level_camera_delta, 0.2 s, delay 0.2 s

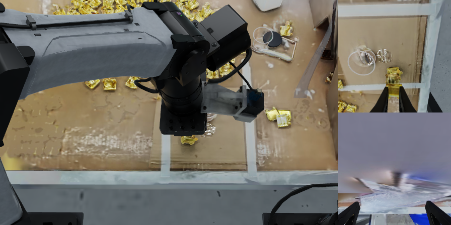R 530 480 216, 3 56 83, 100 -4 -1, 94. L 28 660 291, 12 99 -2, -7 -1 -100, 17. Camera 721, -1 90 43, 100 1 0

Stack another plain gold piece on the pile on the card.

R500500500500500500501 L500490501501501496494
